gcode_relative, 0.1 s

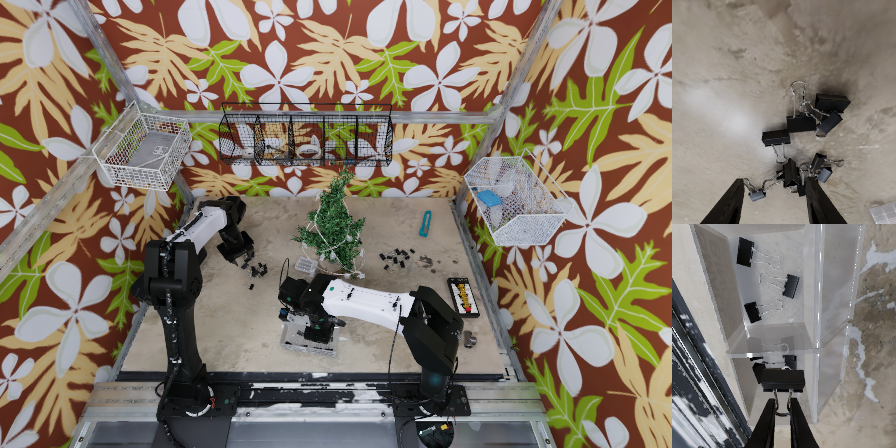R 156 -15 82, 0 0 -100, 97 -22 0, 10. L 412 268 57, -3 -1 -100, 64 -77 -1, 40. Camera -116 -51 891, 64 0 -77, 0 -100 0

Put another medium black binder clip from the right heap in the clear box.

T1 G91 G1 X0.2 Y0.1 Z-0.4 A0.0 B0.0 C0.0 S3.7
T2 G91 G1 X-0.1 Y-0.6 Z-0.5 A0.0 B0.0 C0.0 S41.0
